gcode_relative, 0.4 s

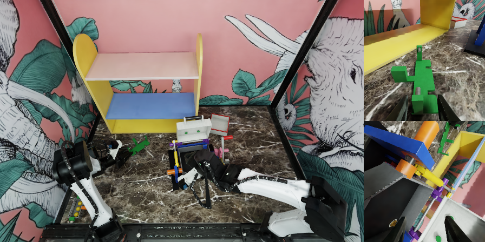R 265 0 155, 65 47 -59, 30 56 78, 49. L 385 322 30, 64 -73 -23, -75 -66 1, 37. Camera -112 36 878, 64 0 -77, -1 -100 0

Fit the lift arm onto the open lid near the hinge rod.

T1 G91 G1 X0.0 Y0.0 Z0.0 A0.0 B0.0 C0.0 S49.6
T2 G91 G1 X0.3 Y-0.2 Z0.3 A0.0 B0.0 C-0.1 S37.9
